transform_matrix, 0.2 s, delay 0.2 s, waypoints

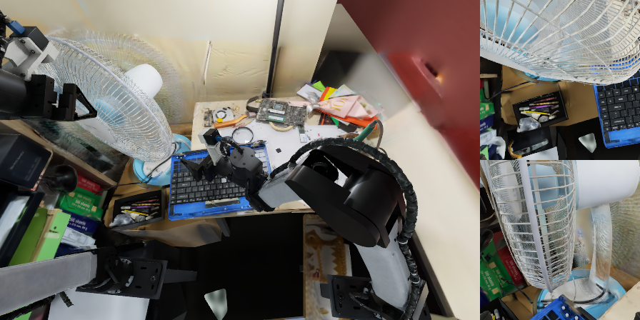R 326 160 102, 47 88 -5, 87 -47 -15, 93. L 271 354 311, 45 0 -89, 1 -100 1, 93. Camera 22 -11 588, 50 7 -86, 8 -100 -4
right matrix: 0.155 0.869 0.469 0.326 -0.026 -0.471 0.882 0.160 0.988 -0.149 -0.050 0.102; gripper: 0.093
left matrix: 0.893 0.012 0.450 0.271 0.013 -1.000 0.000 0.354 0.450 0.006 -0.893 0.311; gripper: 0.093

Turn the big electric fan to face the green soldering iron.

right matrix: 0.083 0.907 0.412 0.327 -0.082 -0.406 0.910 0.184 0.993 -0.109 0.041 0.104
